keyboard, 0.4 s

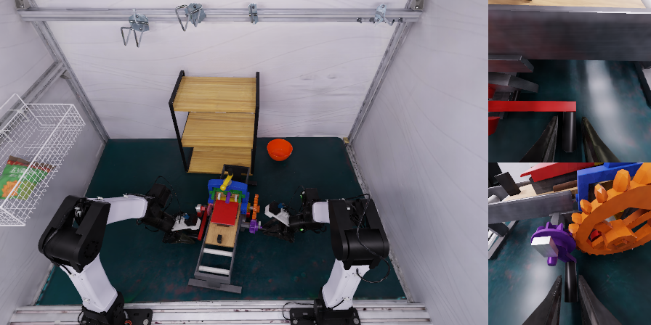R 81 838 416, -87 50 5, 14 15 98, 24. L -181 851 395, 72 69 -11, -15 -1 -99, 34. Camera 873, 0 75 66, 100 0 0

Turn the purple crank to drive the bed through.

R> x9 L> x1
